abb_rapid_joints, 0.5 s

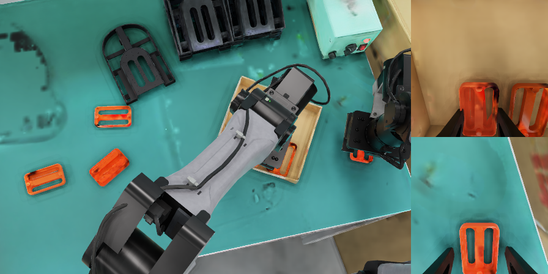R joints -17 89 46 -38 2 7, 259 -310 19, 14 -6 -99, -41 -91 0, 62. L joints -50 125 94 -51 -3 -17, 292 -106 21, 13 -7 -99, -55 -83 -1, 40. Camera 81 31 822, 30 -6 -95, -21 -98 0
T_ROB_R: MoveAbsJ [-17.4,88.6,46.1,-38.0,1.7,7.1], vmax, fine, tool0;
T_ROB_R: g_MoveTo 62.0;
T_ROB_L: MoveAbsJ [-50.4,125.0,94.4,-51.3,-2.5,-16.9], vmax, fine, tool0;
T_ROB_L: g_MoveTo 39.6;

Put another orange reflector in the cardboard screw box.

T_ROB_R: MoveAbsJ [-17.4,87.9,46.9,-39.5,1.7,7.1], vmax, fine, tool0;
T_ROB_R: g_MoveTo 30.8;
T_ROB_L: MoveAbsJ [-50.5,124.0,96.3,-53.5,-2.7,-18.0], vmax, fine, tool0;
T_ROB_L: g_MoveTo 54.6;
